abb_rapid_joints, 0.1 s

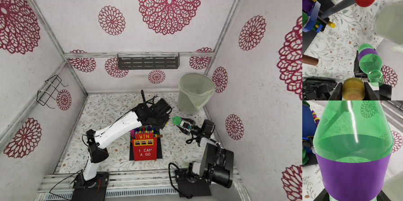R joints -24 76 21 22 -67 -62, 305 -272 152, 68 70 -20, 68 -50 54, 56. L joints -62 120 130 -66 -2 -104, 247 -148 261, 30 -47 -83, 58 -60 55, 29. Camera -116 -46 884, 65 -3 -76, -4 -100 0
T_ROB_R: MoveAbsJ [-24.5,75.8,21.3,22.1,-67.2,-62.5], vmax, fine, tool0;
T_ROB_R: g_MoveTo 56.3;
T_ROB_L: MoveAbsJ [-61.7,120.0,129.7,-66.2,-2.0,-104.1], vmax, fine, tool0;
T_ROB_L: g_MoveTo 29.0;

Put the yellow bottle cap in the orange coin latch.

T_ROB_R: MoveAbsJ [-29.3,70.1,23.1,24.4,-66.4,-57.4], vmax, fine, tool0;
T_ROB_R: g_MoveTo 15.8;
T_ROB_L: MoveAbsJ [-61.4,112.0,119.1,-59.7,-4.0,-96.1], vmax, fine, tool0;
T_ROB_L: g_MoveTo 0.0;
